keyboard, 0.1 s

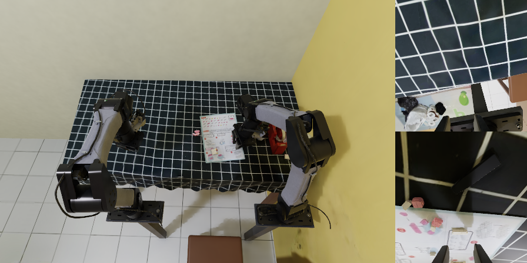R 164 847 453, -23 97 -8, 26 -1 -96, 26. L -251 742 382, 0 100 -1, 96 0 -28, 25. Camera 879, -1 85 52, 100 1 0

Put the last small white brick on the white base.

R> f1
